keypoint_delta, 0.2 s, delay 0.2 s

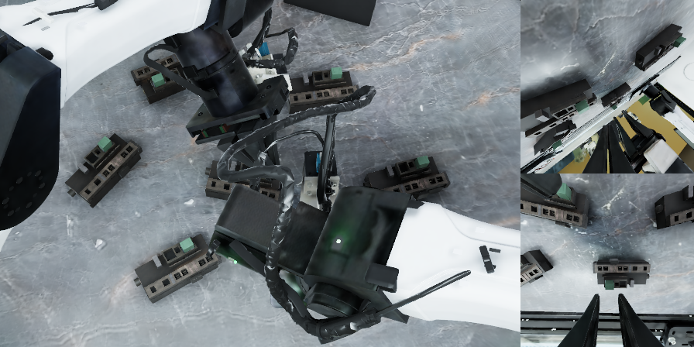R 65 634 142, -1 98 20, 100 1 2, 27. L 18 622 259, 45 71 -54, 83 -56 -4, 0. Camera 701, 1 93 37, 100 -1 0

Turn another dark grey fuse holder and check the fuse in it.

R500518505498501497507500497 L500500500
